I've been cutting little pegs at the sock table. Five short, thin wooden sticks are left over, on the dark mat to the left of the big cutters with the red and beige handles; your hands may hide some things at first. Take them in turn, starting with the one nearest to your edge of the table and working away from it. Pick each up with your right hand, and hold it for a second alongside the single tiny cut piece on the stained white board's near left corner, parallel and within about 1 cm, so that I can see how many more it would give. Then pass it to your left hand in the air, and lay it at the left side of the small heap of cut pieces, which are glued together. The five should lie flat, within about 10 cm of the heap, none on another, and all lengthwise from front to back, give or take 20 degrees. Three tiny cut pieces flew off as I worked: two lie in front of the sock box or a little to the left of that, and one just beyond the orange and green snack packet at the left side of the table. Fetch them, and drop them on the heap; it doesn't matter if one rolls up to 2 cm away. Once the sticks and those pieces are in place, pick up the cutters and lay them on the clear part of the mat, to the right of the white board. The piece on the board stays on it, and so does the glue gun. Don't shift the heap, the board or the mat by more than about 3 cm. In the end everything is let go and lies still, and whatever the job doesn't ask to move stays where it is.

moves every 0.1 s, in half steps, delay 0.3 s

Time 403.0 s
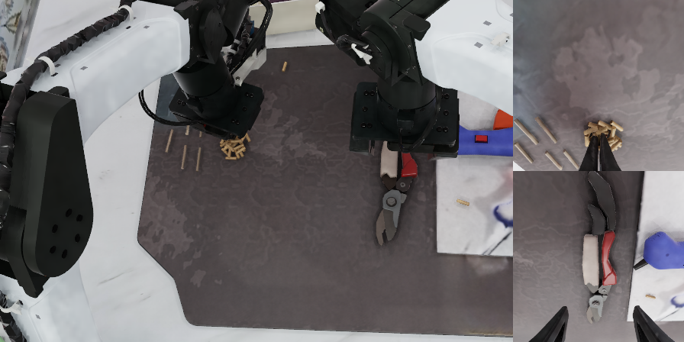C565 R515665324499600501599501485064 L461677340500600501590500456003

L500494494
L500494496
L500494498
L498494500
L500494502
L500494504
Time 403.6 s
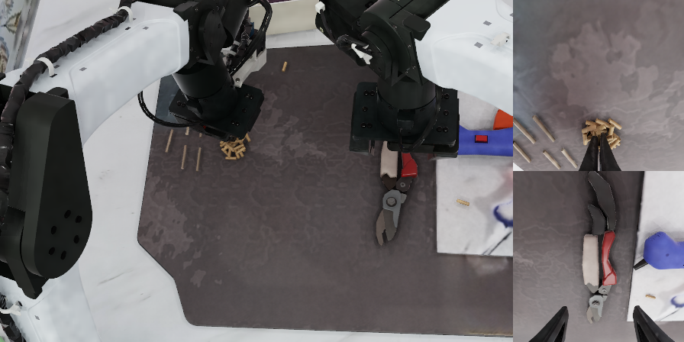C565 R515665324499600501599501485064 L461677339500600499590499456003

L500494504
L500496504
L500498504
L500500504
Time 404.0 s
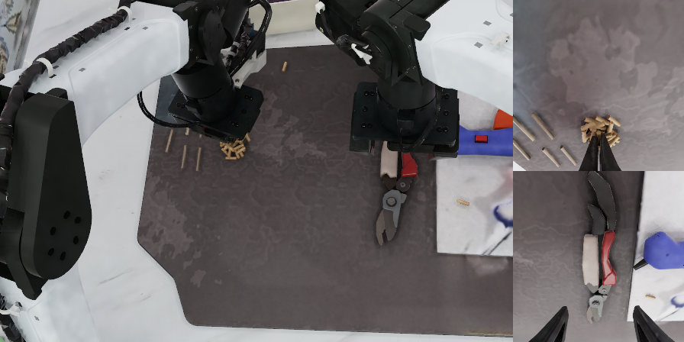C565 R515665324499600501599501485064 L461677338500600499590499456003

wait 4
L500500504502500500514
L500500504502500500510
L500500504502500500506
hold
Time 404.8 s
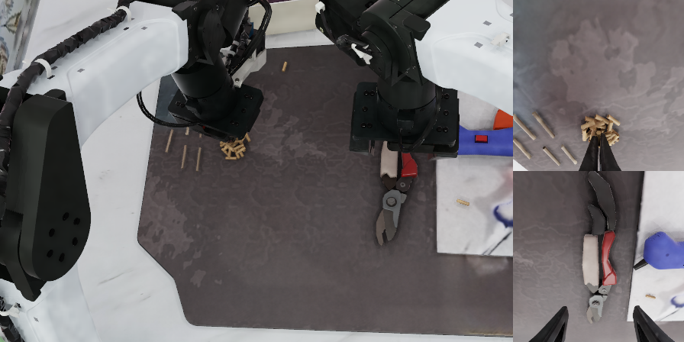C565 R515665324499600501599501485064 L461676338501600500590499456005

hold
hold
hold
hold
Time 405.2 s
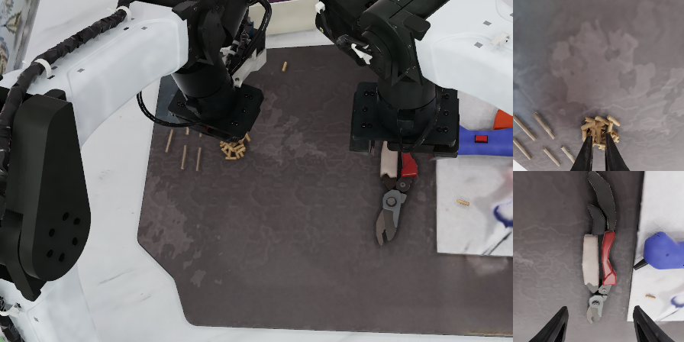C565 R515665324499600501599501485064 L461676339501600500590499456012

hold
L498478500
L498454502500496502500
L493440509504480502500
L489434519510464501500
L478444526510452501500
L470454530508446503500
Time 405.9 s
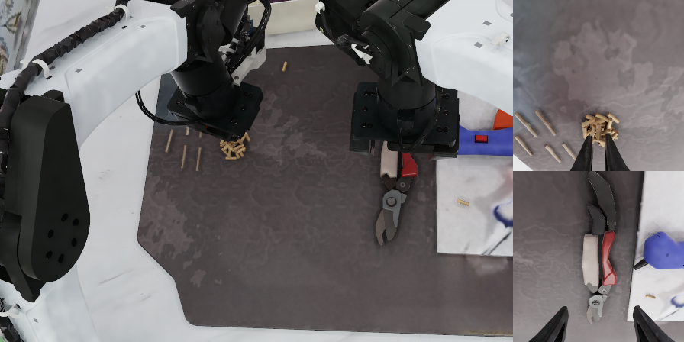C565 R515665324499600501599501485064 L461673340501600501591500458012

L465464541510442503500
L457472545510440503500
L455482547510440503504
L456490549508438503500
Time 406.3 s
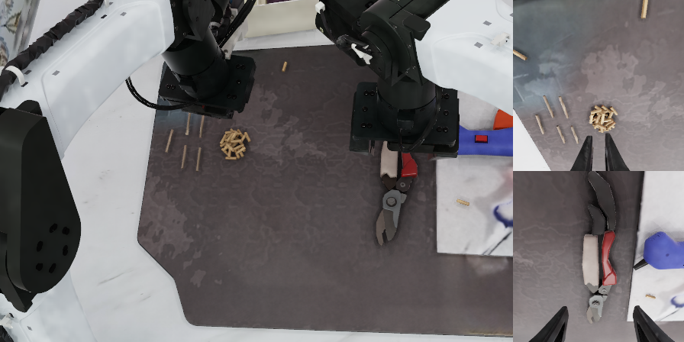C565 R515665324499600501599501485064 L460666343501600507597501475012

L456500551508438505506
L456512551506438506500
L456522549504440506500
L454526550506438506500
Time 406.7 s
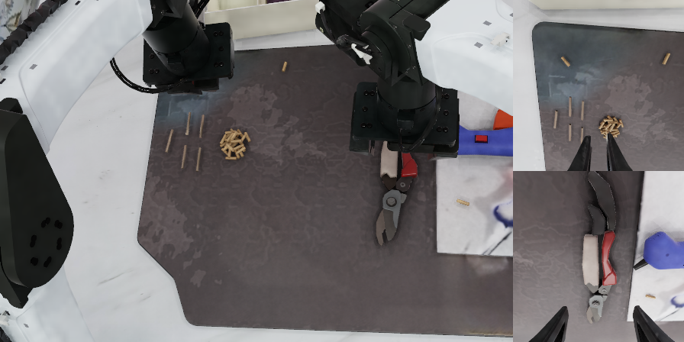C565 R515665324499600501599501485064 L456660350499599514600501504016

L456532549506438506505
L457536547508440505505
L467532541506454504500
L472534532506460504500
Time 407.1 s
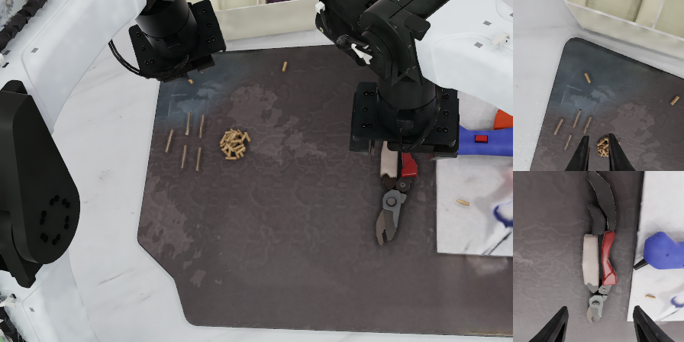C565 R515665324499600501599501485064 L450662357493598517594501535020

L476534530508464503500
L478536528508466505500
L480536522504472506500
L479542514500480506500
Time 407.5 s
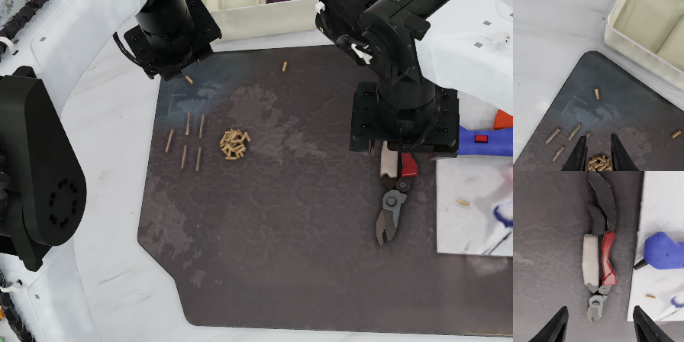C565 R515665324499600501599501485064 L447665361489598519585499553023

L481546509498486506500
L481546507496488506500
L480550505496490506500
L480550503494490506500
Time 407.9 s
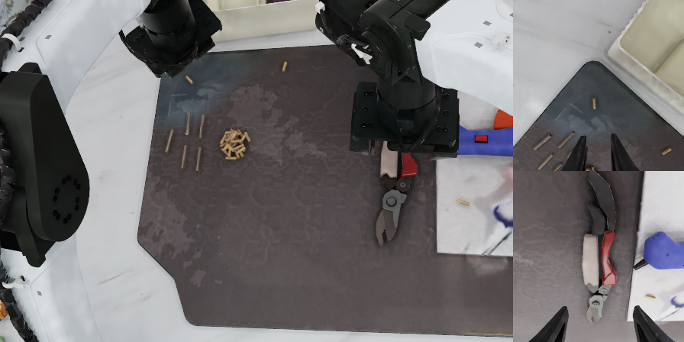C565 R515665324499600501599501485064 L447666363488597521580497561023

L482544501494492506500
L482538501494494506500
L482534499494494506500
L482534499494496506500
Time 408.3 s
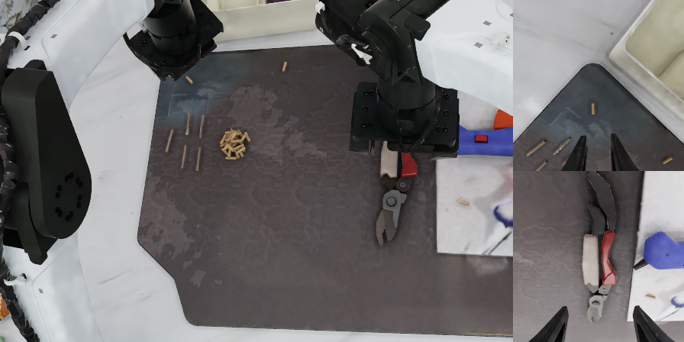C565 R515665324499600501599501485064 L447668364487597522578496563023

L482532497494496506500
L482532497492496507500
L484528497494496506500
L488518499496498504500
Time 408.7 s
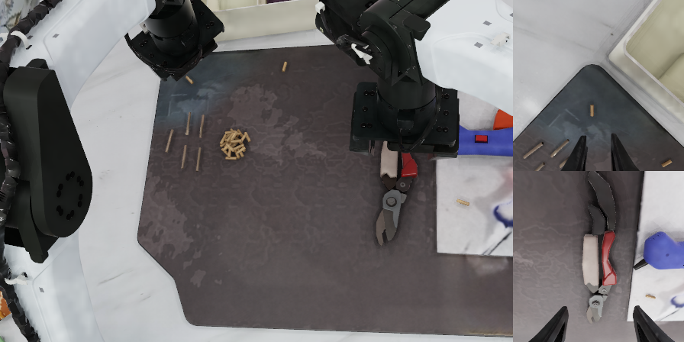C565 R515665324499600501599501485064 L447669364487597522577496564023

L494504500
hold
hold
hold
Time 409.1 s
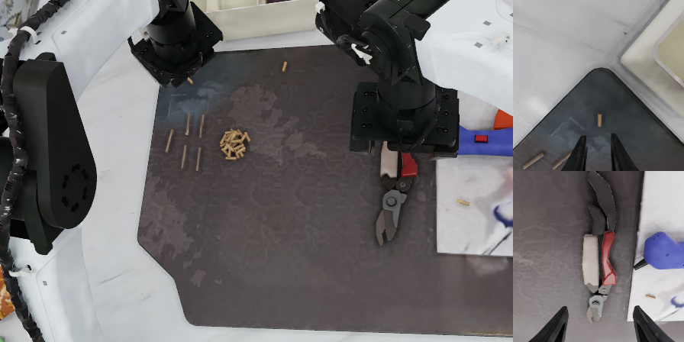C565 R515665324499600501599501485064 L445673364484597519576500565023

L498508504
L495518508
L496520506
L496526502
L500526500
L502520500
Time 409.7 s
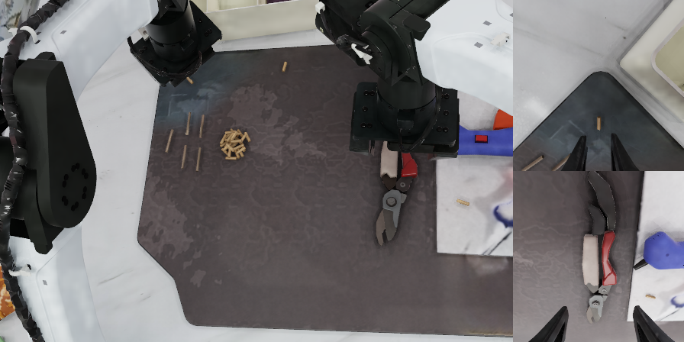C565 R515665324499600501599501485064 L444674365484597520576499565023

L502518500
L502516500
L502518500
L502520498
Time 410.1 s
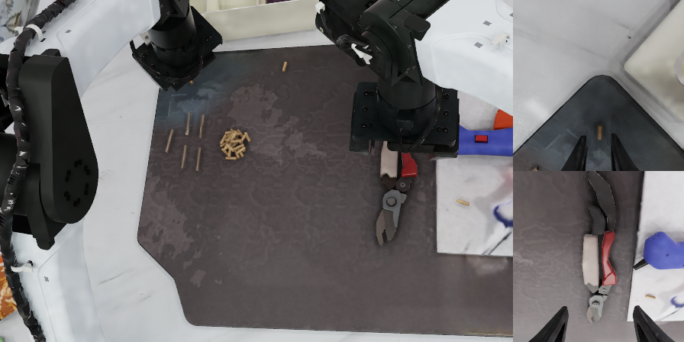C565 R515665324499600501599501485064 L444677365483597520575499566023

L502522496
L502520496
L502514496
L502510498
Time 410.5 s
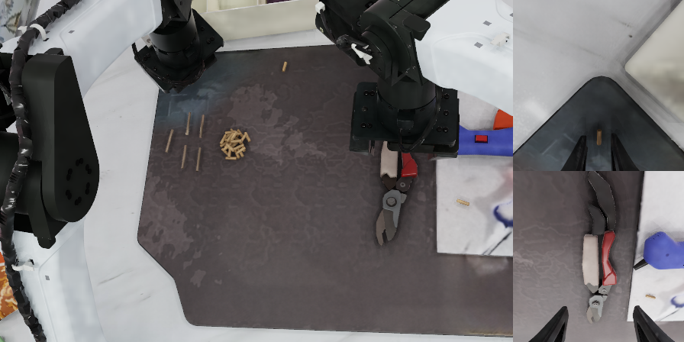C565 R515665324499600501599501485064 L444678365483597520575499566023

L502508498
L502510498
L502510498
L502508498
L502508498
L502508498
L500506500498502500487
L500502500498502500487
L502502502500502498490
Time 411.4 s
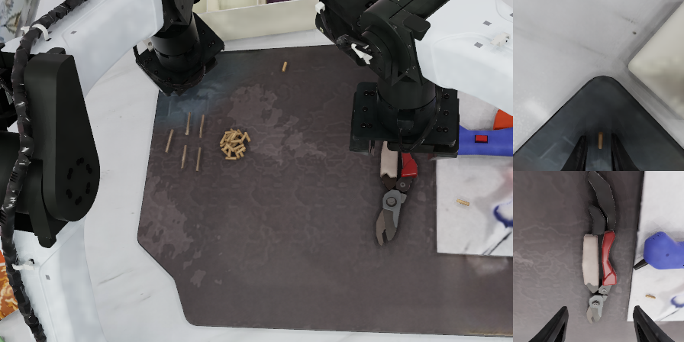C565 R515665324499600501599501485064 L444679365483597520575500566023

L504502502
L504502502
L504502500
L504502500
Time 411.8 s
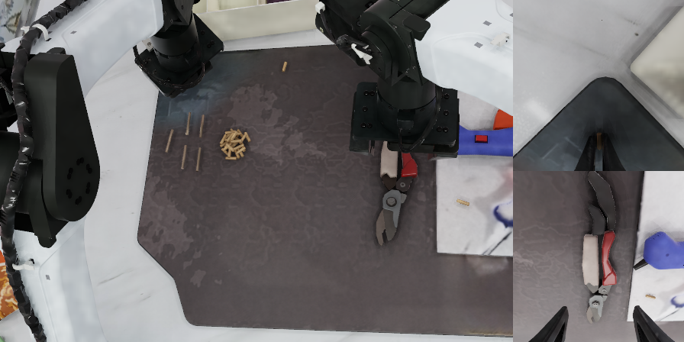C565 R515665324499600501599501485064 L443679365482596520575500566005

L504502500
L504502500498502498496
L504502500
L504502500
L504502500
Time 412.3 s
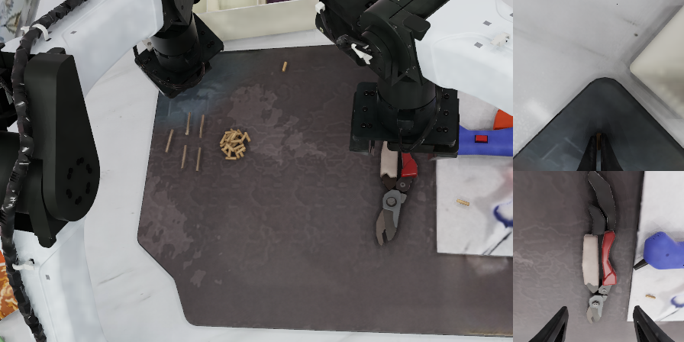C565 R515665324499600501599501485064 L443679365482596520576500565003

L504502500
L506476500
L506452500
L515418485500506498499
L520388470502510500499
L532396443502512500499
L543400429506514500499
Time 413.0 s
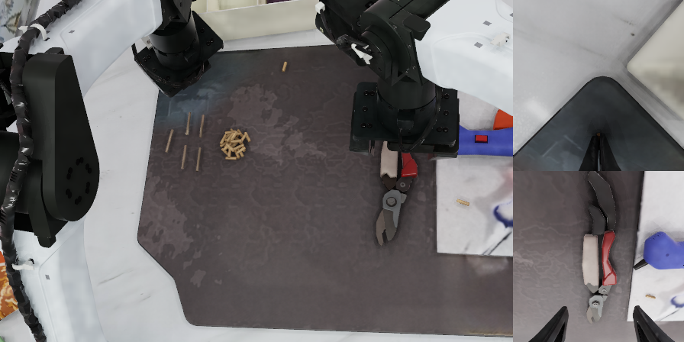C565 R515665324499600501599501485064 L444678365484597519576500565003

L550424420504514502499
L548460412500512502499
L544482417500508502499
L538490419504506502499
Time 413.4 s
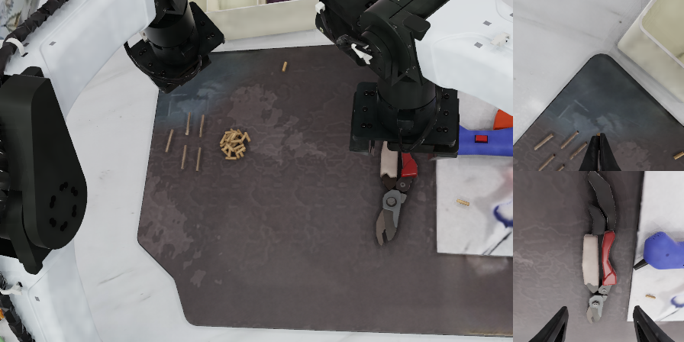C565 R515665324499600501599501485064 L449666356486597521581499559003

L526480452508502499499
L522484472512500499499
L519492485514498497499
L516502477512500499499
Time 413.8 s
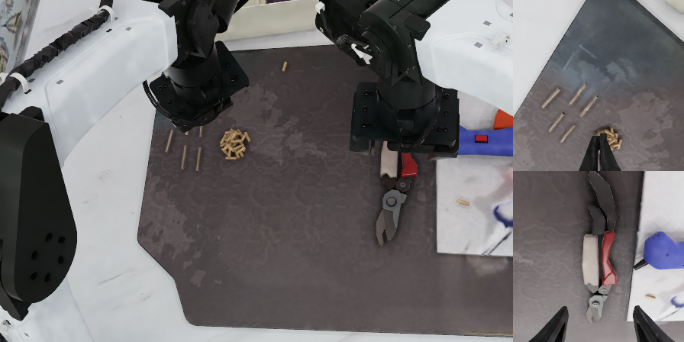C565 R515665324499600501599501485064 L455669343486598516585504553003

L518498479510500499499
L519488489512500499499
L512484499514498499499
L506484502512496499499
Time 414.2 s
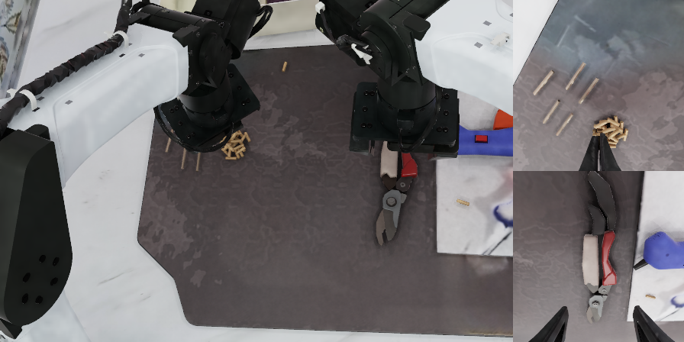C565 R515665324499600501599501485064 L457673338486598516586503551003

L502486504512496499499
L502488504512496499499
L502490504510498499499
L502488504510498499499
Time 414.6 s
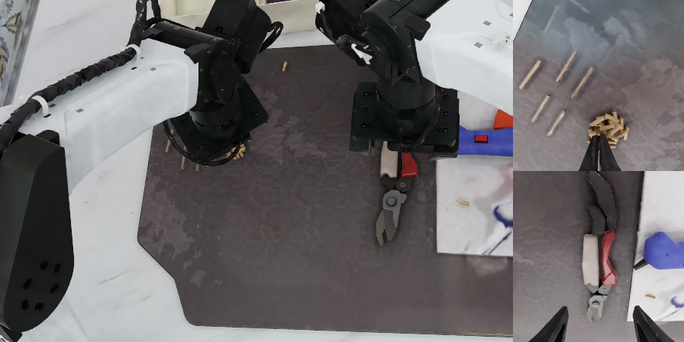C565 R515665324499600501599501485064 L459676337487598518587502550003

L502488504508498501499
L502488504508498501499
L502488504506498502499
L502488504506498502499
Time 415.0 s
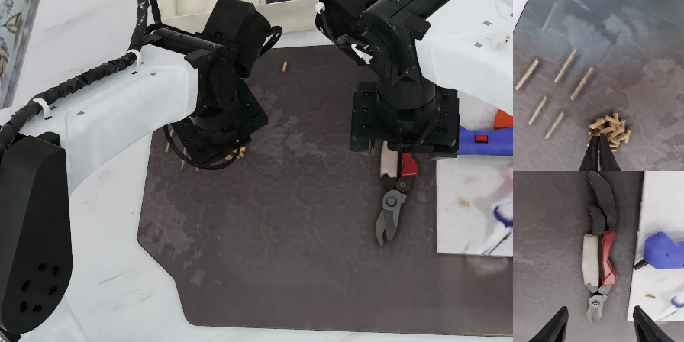C565 R515665324499600501599501485064 L459677337488597519587501550003

L502488502506498502499
L502488502506498502499
L502488502506498502498
L500488502506498500498
L502488502
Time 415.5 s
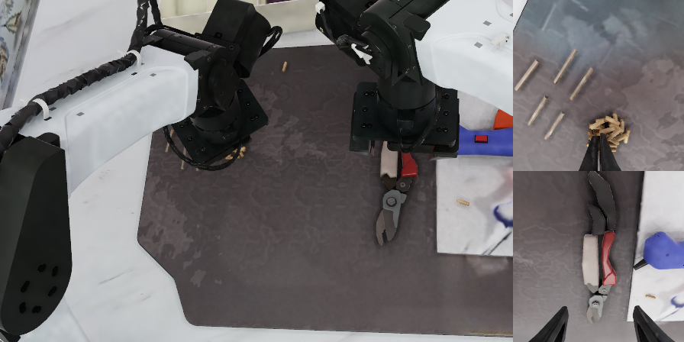C565 R515665324499600501599501485064 L459677337487597520587501550003

L502490502
L500490502
L498494500
L496496500
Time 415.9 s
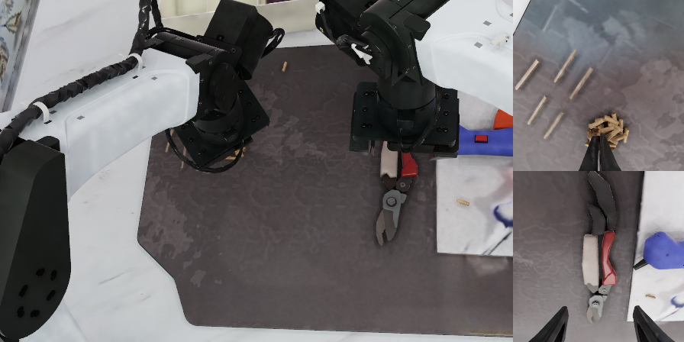C565 R515665324499600501599501485064 L459676337487597522586500550003

L496498498
L496498498
L496498498
hold
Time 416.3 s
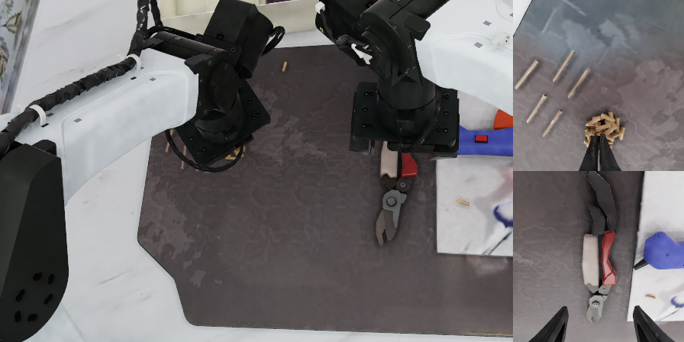C565 R515665324499600501599501485064 L460676337488597523586499550003

hold
hold
L498500500500500502514
L498500500500500502510
L498500500500500502506
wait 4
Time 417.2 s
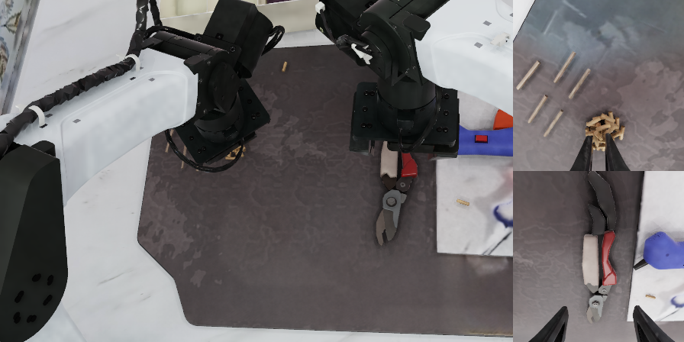C565 R515665324499600501599501485064 L460675337488596523586499551012

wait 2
L502478502
L504456504500502500500
L513438519500516500500
L520426533502530498500
L531438546500544500500
L540456549496552500500
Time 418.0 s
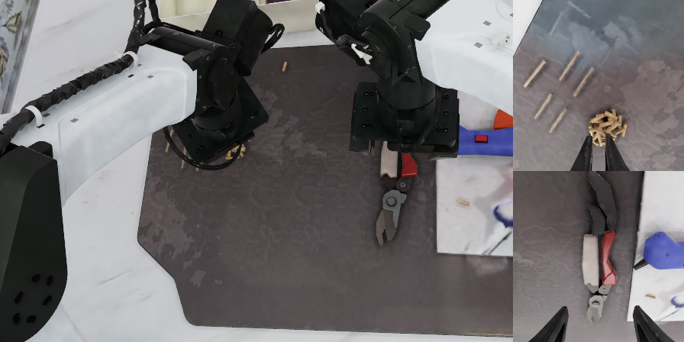C565 R515665324499600501599501485064 L460671338487597523587500550012

L548480555494556500504
L550506558490558501500
L552522556488560503506
L553522560490560501500
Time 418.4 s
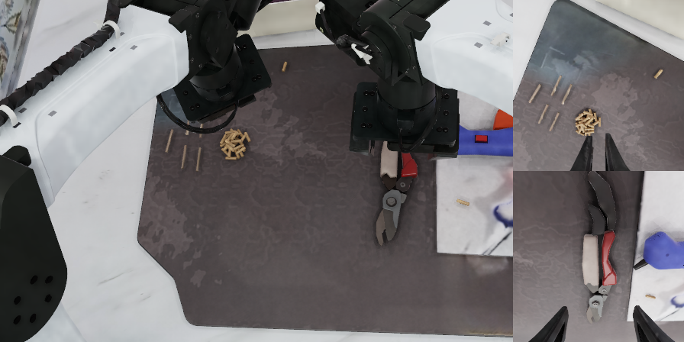C565 R515665324499600501599501485064 L464660346491595529594498534013

L553526562492558501505
L548532559492554499500
L537534543492544499500
L530542528492540499500
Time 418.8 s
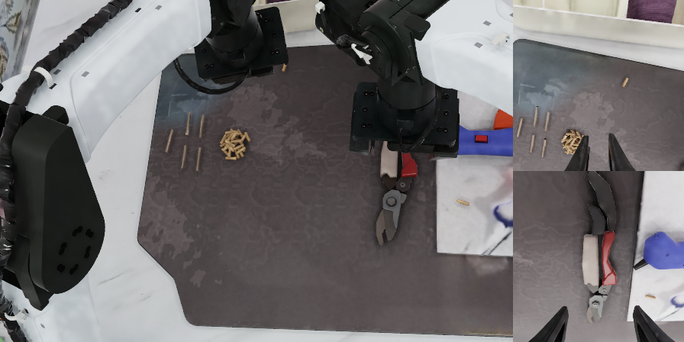C565 R515665324499600501599501485064 L471660356496596528600501509019

L524542520494534496500
L524542520496532496500
L522540524498528494500
L522530524500520494500
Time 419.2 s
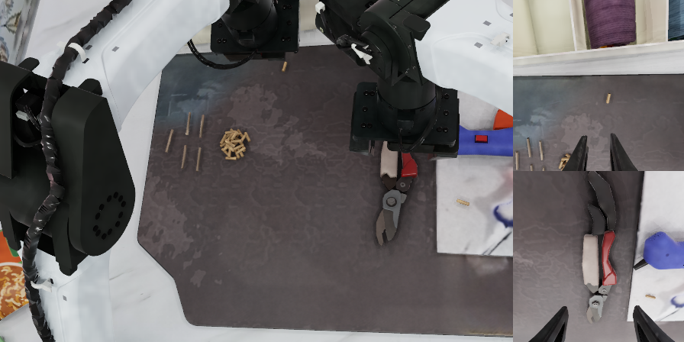C565 R515665324499600501599501485064 L476664362500597526599503487021

L520526525501514492500
L520526523501512492500
L518530521501510492500
L515536519501510492500
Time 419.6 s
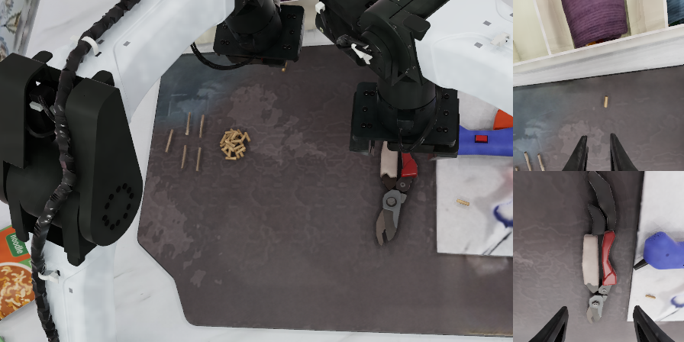C565 R515665324499600501599501485064 L476667362502597524598503479021

L515540517499508492500
L513538513500508494500
L511538509498506494500
L511536507496506494500
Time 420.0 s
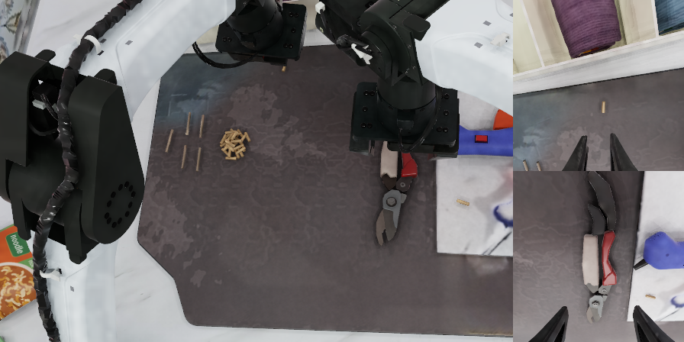C565 R515665324499600501599501485064 L477668364504597526597503476021

L510534505496506494500
L510532505496506496500
L510530505496504496500
L506526506498504496500
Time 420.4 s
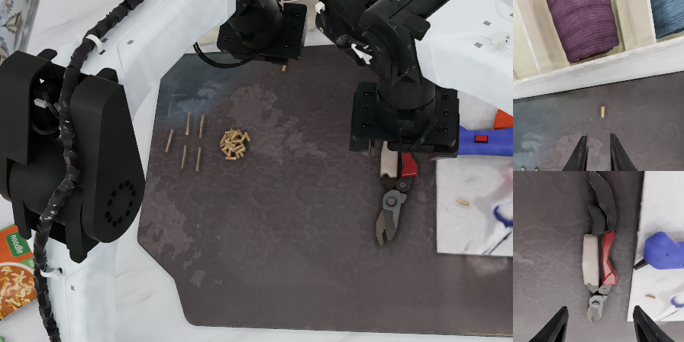C565 R515665324499600501599501485064 L477669365504596526597502476021

L506514504
L504502504
hold
hold
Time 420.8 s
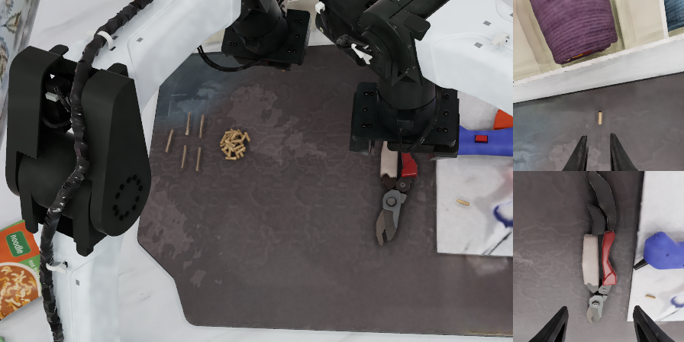C565 R515665324499600501599501485064 L478673365506597524597501474021

hold
hold
hold
hold
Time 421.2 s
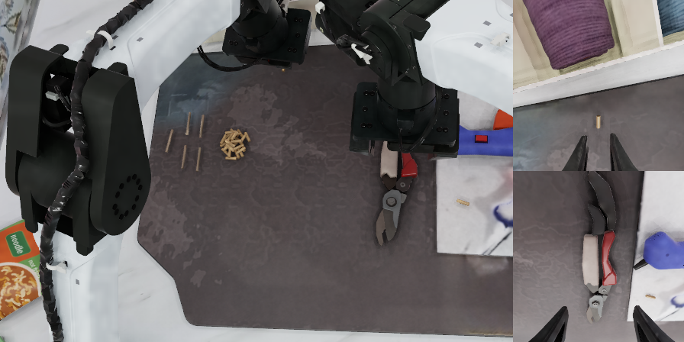C565 R515665324499600501599501485064 L479673366507597525596500473021

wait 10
L498508504
L499518508
L501518510
L501524510
L501532508
L498532506
L498534504
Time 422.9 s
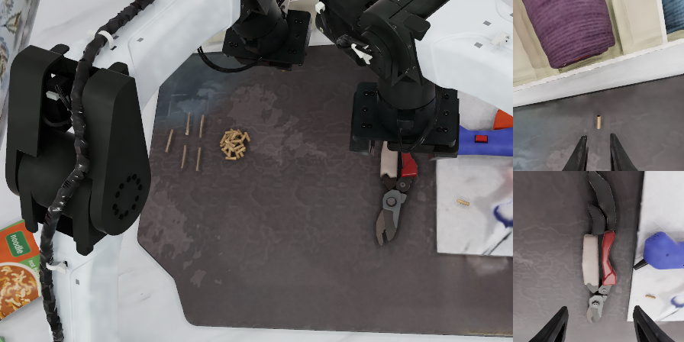C565 R515665324499600501599501485064 L479673365507597525596500473021

L498534506
L498536506
L498536504
L498538502
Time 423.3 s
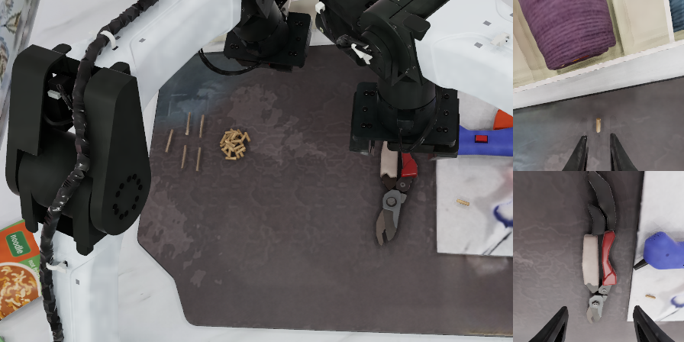C565 R515665324499600501599501485064 L479675366507596525596500473021

L498536502
L498532504
L498526506
L498524506
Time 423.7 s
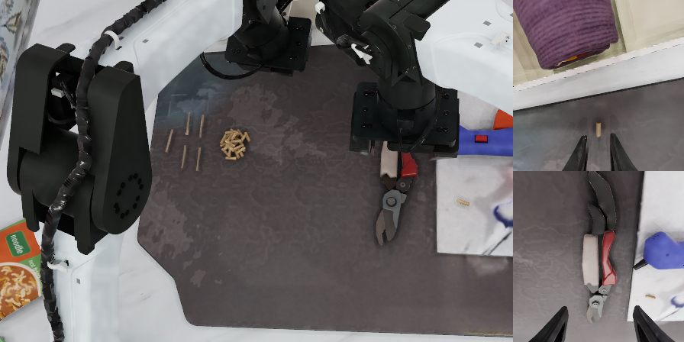C565 R515665324499600501599501485064 L479677365507597525596500473021

L498522504
L498524504
L498524504
L498520502
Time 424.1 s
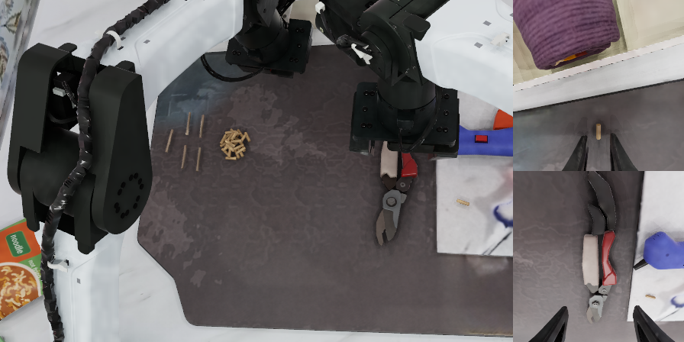C565 R515665324499600501599501485064 L479678366507596526596500473021

L498510502
L498508502
L498508502
L498504502498498500489
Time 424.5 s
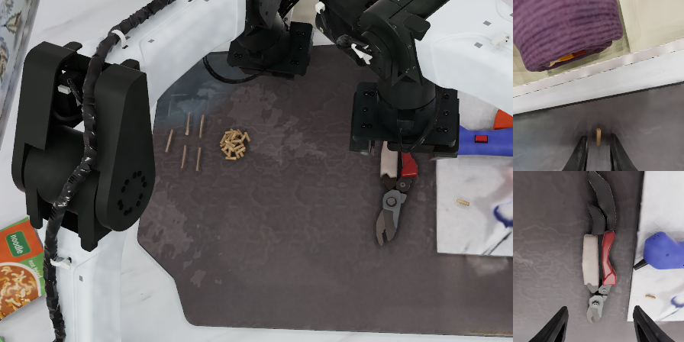C565 R515665324499600501599501485064 L479679366507597525596500473021

L500500500498498500489
L502500500498500500490
hold
L504500496
L504500496
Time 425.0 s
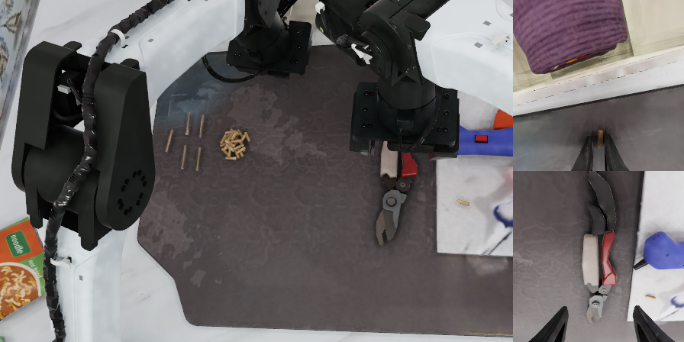C565 R515665324499600501599501485064 L478679366507597525596500474010

L504500496
L504500496
L504500496498500498496
L504500496
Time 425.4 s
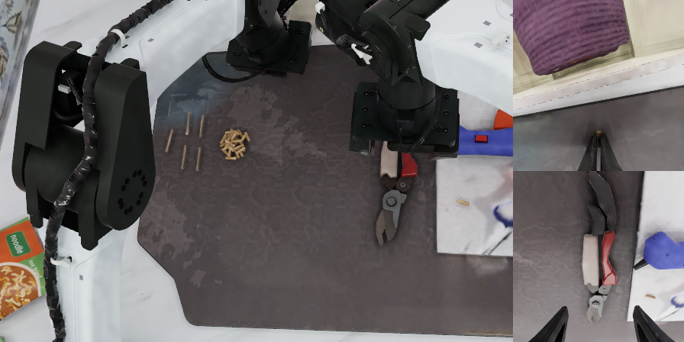C565 R515665324499600501599501485064 L478679366506597525596501474004

L504500496
L504500496
L504500496
L502474496
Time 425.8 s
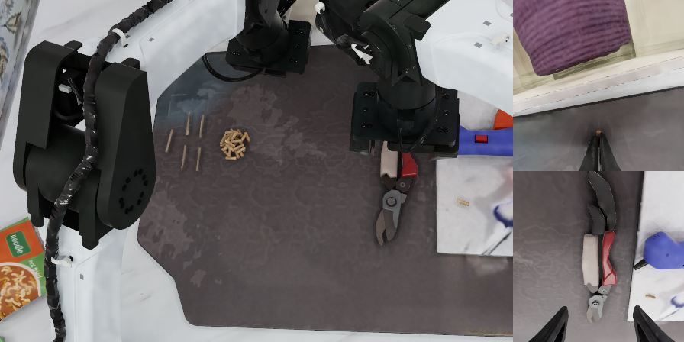C565 R515665324499600501599501485064 L478679366506597525596501474003

L500450496
L490416479
L482386467
L468390444
L459394433510500499498
L452416423510500499498
L450450425510500499498
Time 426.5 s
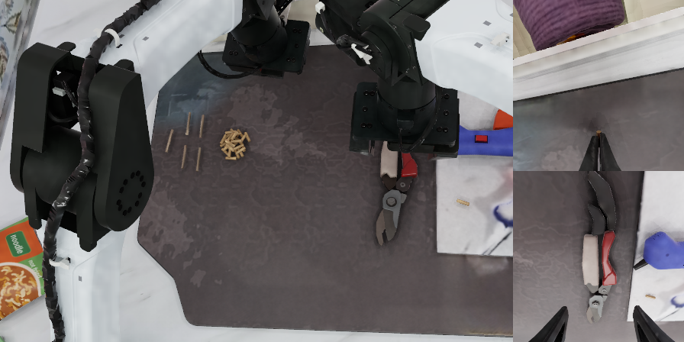C565 R515665324499600501599501485064 L477675362506598520596499473003

L451472431512500499498
L453478439514500497498
L472470470518500497498
L481476487520502495498
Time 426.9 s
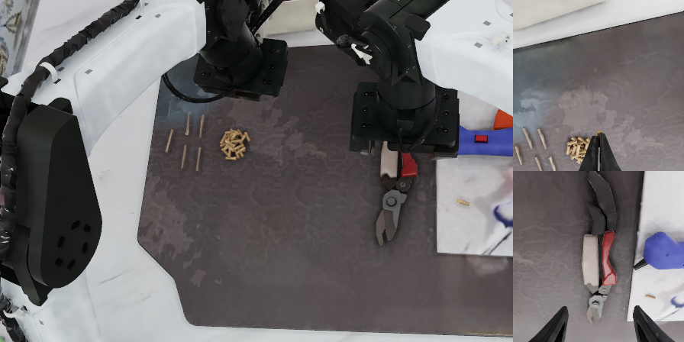C565 R515665324499600501599501485064 L470668348505598518596500473003

L485486493520502495498
L481498485516502497498
L483494489516500497498
L488484501518500497498
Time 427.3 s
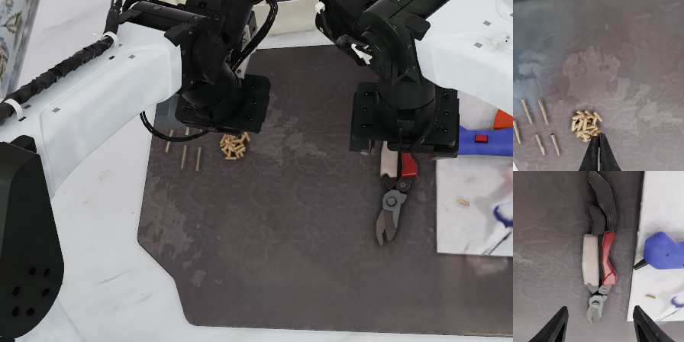C565 R515665324499600501599501485064 L465670339505598518596500473003

L493482511518500497498
L495482514518500497498
L495484514516500497498
L495486512516500497498
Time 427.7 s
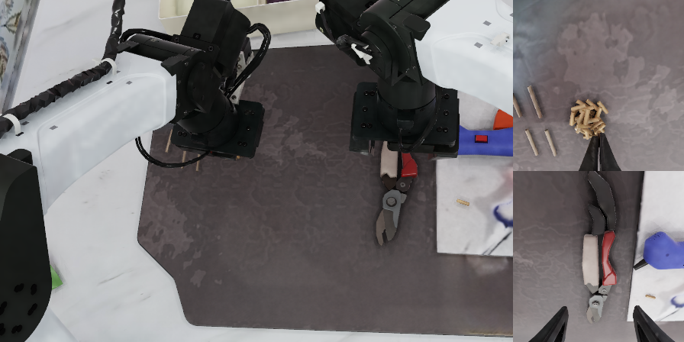C565 R515665324499600501599501485064 L463675334505598517596500473003

L495486514514500497498
L497488512514500497498
L497484514514500497498
L497482510512500499498
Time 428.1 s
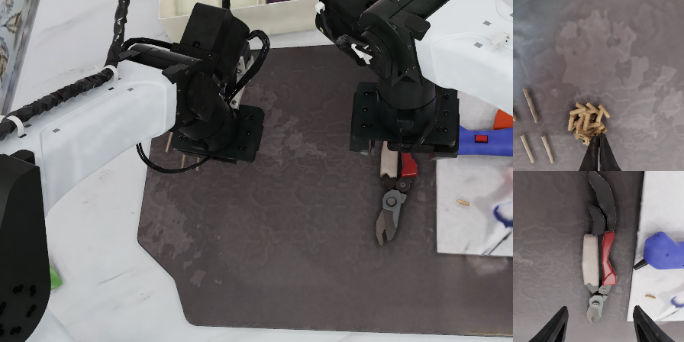C565 R515665324499600501599501485064 L463677334506598519596499473003

L495482508510500499498
L495482508510500499498
L495482508510500499498
L495482508510500499498
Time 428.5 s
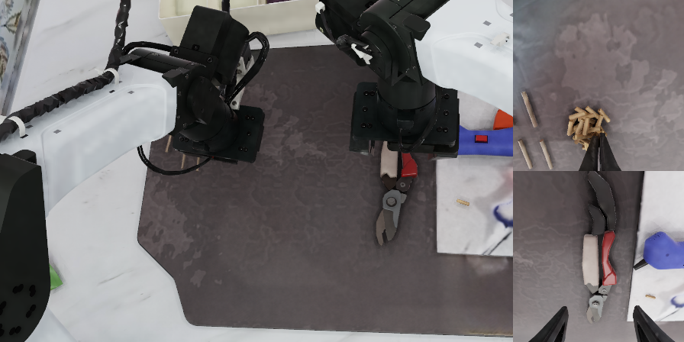C565 R515665324499600501599501485064 L463678335507598520596499473003

L495482508510500499498
L495482508508500499498
L497484508506500502498
L498490506
